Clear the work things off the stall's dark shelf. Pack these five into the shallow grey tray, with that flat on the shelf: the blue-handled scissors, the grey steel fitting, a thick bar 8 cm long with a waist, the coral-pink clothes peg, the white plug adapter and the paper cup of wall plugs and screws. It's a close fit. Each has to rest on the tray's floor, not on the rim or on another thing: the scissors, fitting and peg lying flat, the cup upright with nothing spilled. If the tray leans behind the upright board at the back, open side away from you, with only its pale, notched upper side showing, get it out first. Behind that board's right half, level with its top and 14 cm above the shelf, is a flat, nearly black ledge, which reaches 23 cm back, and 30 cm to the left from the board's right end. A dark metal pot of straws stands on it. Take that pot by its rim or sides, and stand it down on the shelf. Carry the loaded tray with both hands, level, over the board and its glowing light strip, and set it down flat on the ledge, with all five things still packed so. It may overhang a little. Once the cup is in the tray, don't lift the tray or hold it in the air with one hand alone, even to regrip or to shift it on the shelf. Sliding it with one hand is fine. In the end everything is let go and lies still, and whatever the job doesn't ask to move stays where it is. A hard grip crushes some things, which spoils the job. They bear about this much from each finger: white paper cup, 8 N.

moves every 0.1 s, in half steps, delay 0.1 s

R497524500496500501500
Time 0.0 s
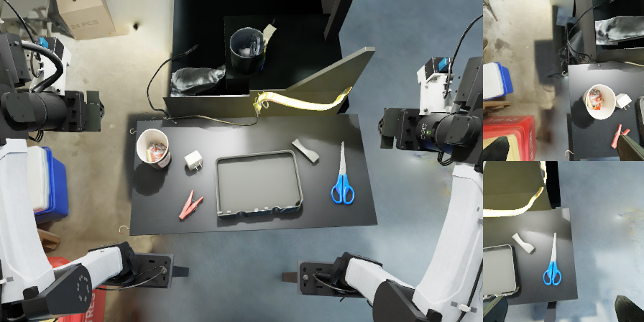C572 R585646311502588547600500496092 L433647319500588548600501499092

R494546500493502501500
R489584500486502502500
R485602498484504501500
R483616494480506499460
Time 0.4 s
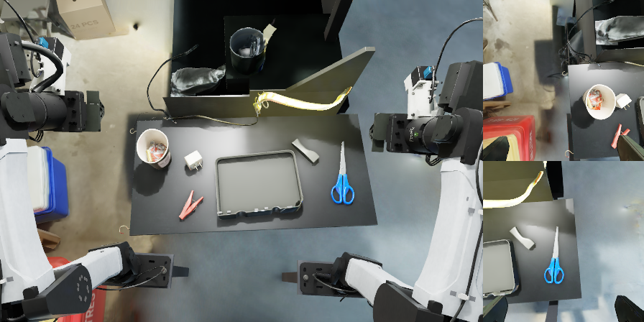C572 R584657311500592540600502496092 L433647319500588548600501499092

R483620494480508499460
R486620494480508499474
R487620495479508501492
R486624497476508500500
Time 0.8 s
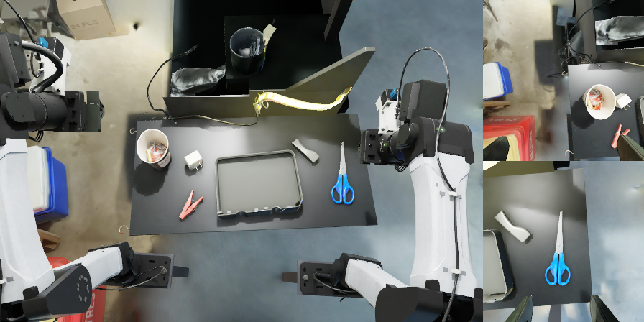C572 R580679311500596528600502494048 L433647319500588548600501499092

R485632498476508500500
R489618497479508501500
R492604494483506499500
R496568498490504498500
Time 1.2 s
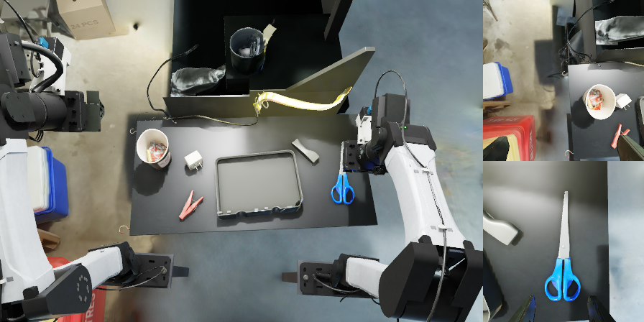C572 R578700310499599515600502492046 L433647319500588548600501499092

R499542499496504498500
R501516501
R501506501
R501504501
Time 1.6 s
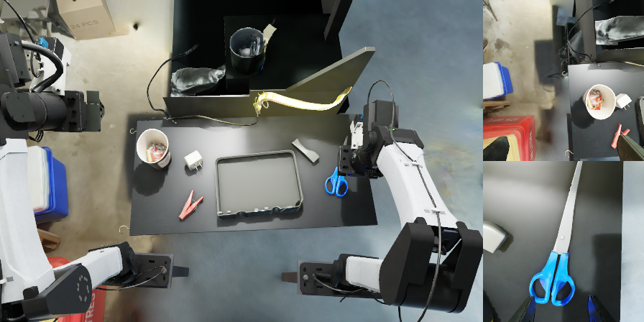C572 R577707309499599512599502490046 L433647319500588548600501499092

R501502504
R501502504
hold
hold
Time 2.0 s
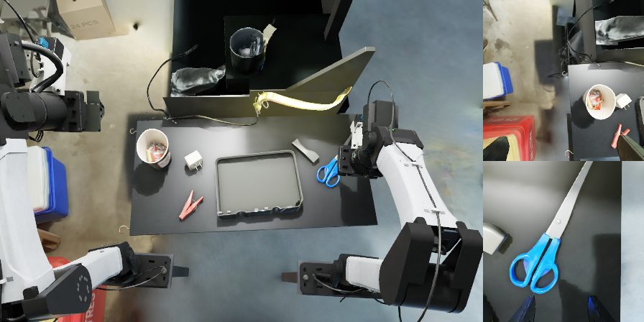C572 R578707310500599512599501489046 L433647319500588548600501499092

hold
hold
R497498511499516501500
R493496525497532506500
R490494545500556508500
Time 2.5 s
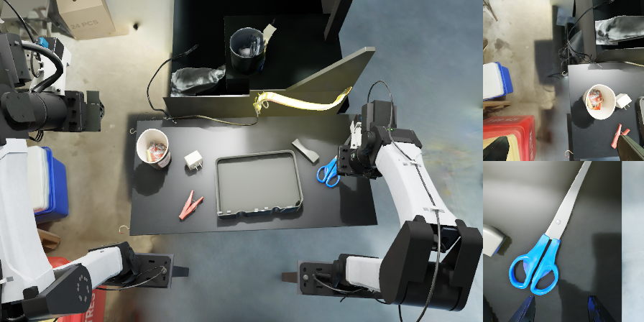C572 R577709310500599511599501486046 L433647319500588547600501499092

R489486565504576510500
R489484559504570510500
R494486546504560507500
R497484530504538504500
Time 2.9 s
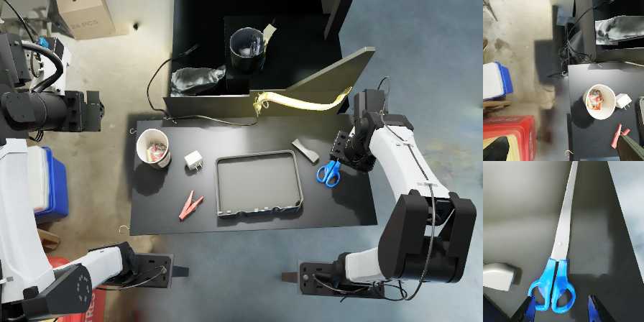C572 R575710317500600508589504454046 L433647319500588547600501499092

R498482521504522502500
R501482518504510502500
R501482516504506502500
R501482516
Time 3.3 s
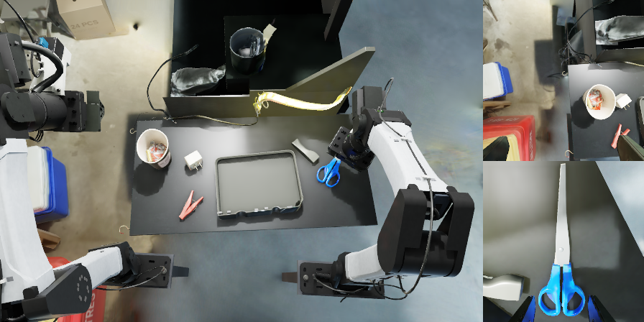C572 R575710318500600509584505447046 L433647319500588547600501499092

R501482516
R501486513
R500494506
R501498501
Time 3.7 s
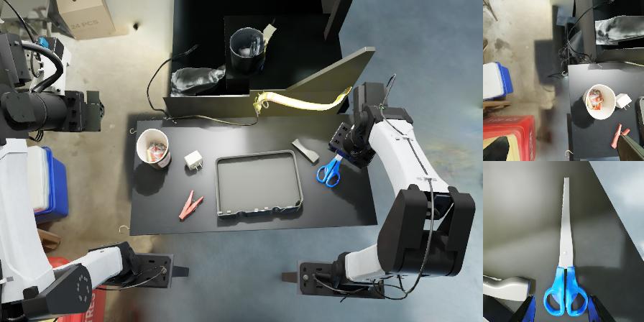C572 R575708320500599511584506446046 L433647319500588547600501499092

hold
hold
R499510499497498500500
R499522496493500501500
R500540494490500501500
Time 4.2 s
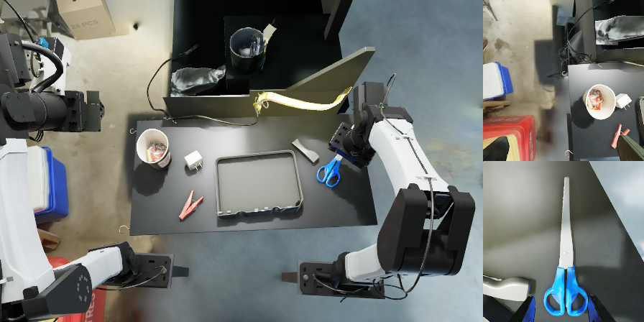C572 R575709320500600510584506446046 L433647319500588547600501499092

R502550493487500501500
R500552494487500501500
R500552494487500501500
R499540496490500501500
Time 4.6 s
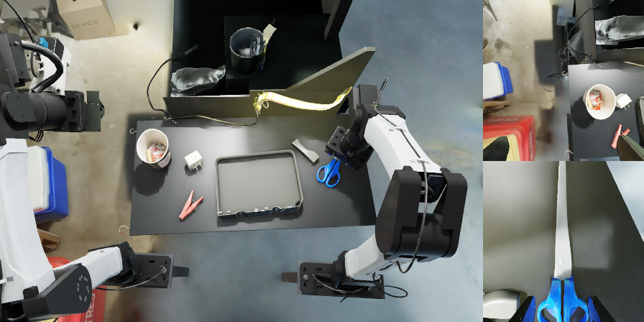C572 R575716319499600502584502445046 L433647319500588547600501499092

R500530497
R500516500
R500508500
R499506499500500500495
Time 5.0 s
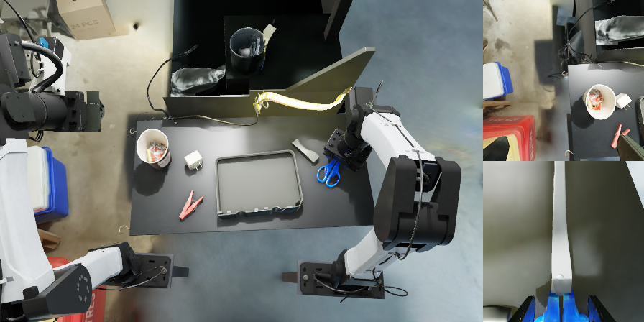C572 R575720319499600498584500445046 L433647319500588547600501499092

R499506499500500500495
R501506499500500500492
R501506499500500500492
R501506499500500500492
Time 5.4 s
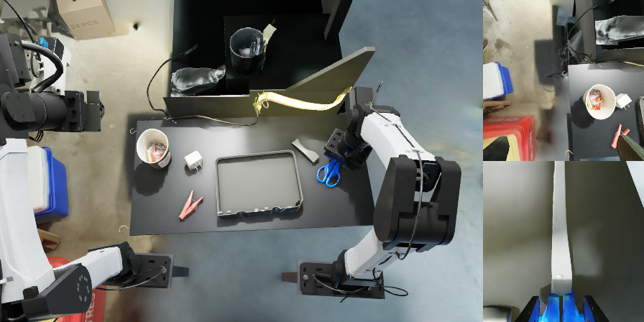C572 R575720319499600498584500445037 L433647319500588547600501499092

R500506497500500500492
R499506496500500500492
R499504493499500501492
R499504490497500500492
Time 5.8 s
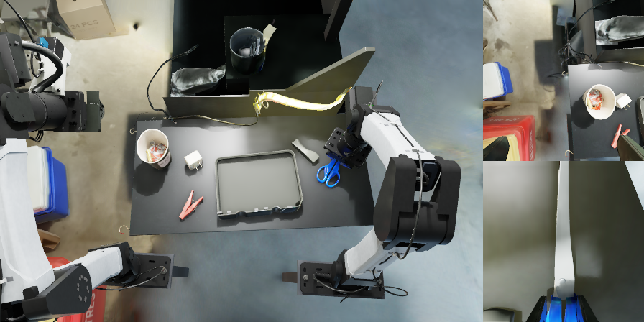C572 R575720320499600500584500445025 L433647319500588547600501499092

R499504493497500500492
R499504493497500500495
R500504492497500500495
R499490493501500501506
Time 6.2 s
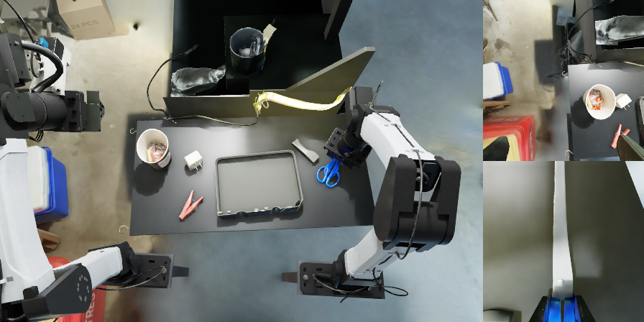C572 R575720320499600499584500445023 L433647319500588547600501499092

R499476493506500500500
R500448494513498499500
R501422501521496499500
R509406495523470498500
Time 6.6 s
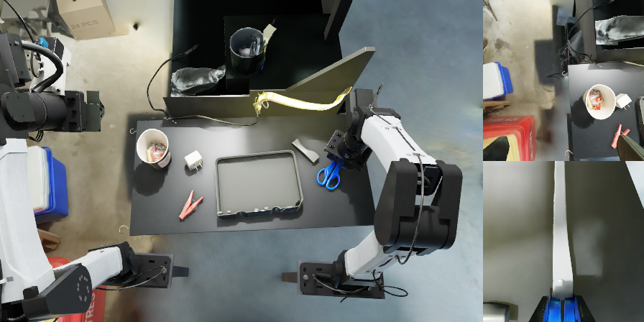C572 R575718318499600500584501445023 L433647319500588547600501499092

R516408479519444497500
R499428466512420495500
R475446464509408495500
R449460465507402496500
